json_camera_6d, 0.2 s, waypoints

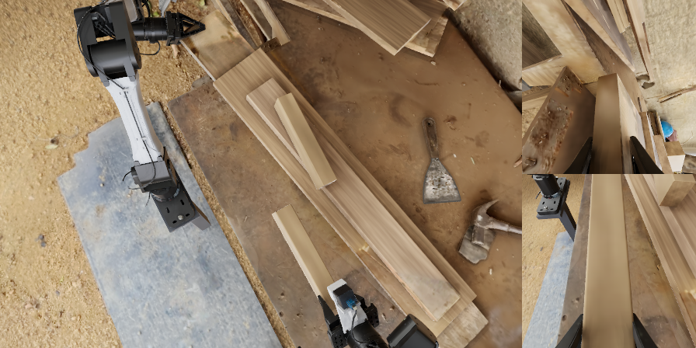R 144 251 814, -41 -48 78, 88 -45 18, 40. L -164 -387 1056, 95 -11 29, 30 9 -95, 34. Camera 1004, 0 -25 -97
{"right": {"position": [0.144, 0.251, 0.814], "rotation": [-0.264, -0.752, -0.603, 0.875, -0.450, 0.178], "gripper": 0.040}, "left": {"position": [-0.164, -0.387, 1.056], "rotation": [-0.076, -0.991, -0.114, 0.298, 0.087, -0.951], "gripper": 0.034}}

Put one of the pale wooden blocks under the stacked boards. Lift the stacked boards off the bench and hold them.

{"right": {"position": [0.126, 0.239, 0.817], "rotation": [-0.241, -0.752, -0.614, 0.919, -0.379, 0.104], "gripper": 0.000}, "left": {"position": [-0.143, -0.364, 1.046], "rotation": [-0.076, -0.990, -0.116, 0.290, 0.089, -0.953], "gripper": 0.000}}
